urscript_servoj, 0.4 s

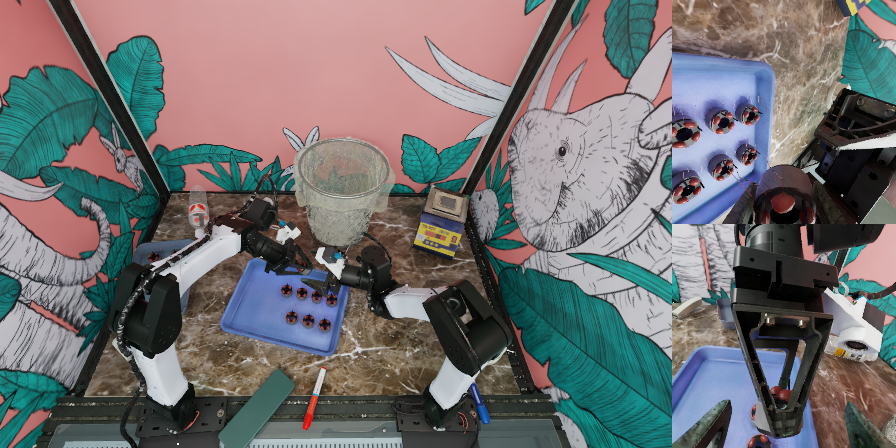R joints 32 98 40 47 -40 -16, 322 11 169, 32 94 -15, 94 -30 14, 80. L joints -28 105 83 -48 47 -28, 320 29 162, -8 -76 -64, -4 -64 77, 35. Camera -125 -23 900, 63 -4 -77, -1 -100 4
servoj([0.5537, 1.7053, 0.6991, 0.8181, -0.6968, -0.2753]) # right
rq_move(31) # right
servoj([-0.4893, 1.8353, 1.4530, -0.8306, 0.8132, -0.4923]) # left
rq_move(156) # left

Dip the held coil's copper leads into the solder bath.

rq_move(29) # right
servoj([-0.4993, 1.8135, 1.4530, -0.7866, 0.8172, -0.5061]) # left
rq_move(193) # left
